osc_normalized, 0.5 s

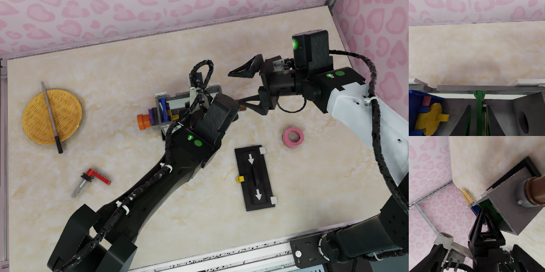R 425 -141 179, 33 79 -51, -60 -24 -76, 79. L 438 -37 113, 79 -1 -61, -2 -100 -1, 18. Camera 156 3 767, 27 -6 -96, -21 -98 0

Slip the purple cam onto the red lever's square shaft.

[0.000, 0.000, 0.000, 0.000, 0.000, 0.000, -0.68, -0.107, -0.007, 0.074, -0.002, 0.001, -0.004, 0.61]
